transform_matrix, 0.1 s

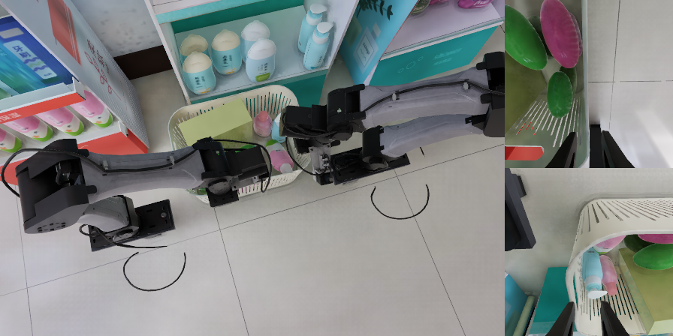R 80 -165 66, 19 5 -98, 3 100 6, 26. L 19 73 53, 2 1 -100, -100 0 -2, 26. Camera -153 43 854, 25 -7 -97, -27 -96 0
right matrix: -0.981 0.028 0.193 0.080 0.039 0.998 0.053 -0.165 -0.191 0.060 -0.980 0.066; gripper: 0.026
left matrix: 0.002 -1.000 0.016 0.019 -1.000 -0.002 0.007 0.073 -0.007 -0.016 -1.000 0.053; gripper: 0.026

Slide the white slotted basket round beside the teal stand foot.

right matrix: -0.977 0.182 0.109 0.058 0.185 0.983 0.015 -0.183 -0.105 0.035 -0.994 0.094
left matrix: 0.018 -1.000 0.017 0.019 -1.000 -0.019 -0.022 0.067 0.023 -0.016 -1.000 0.092
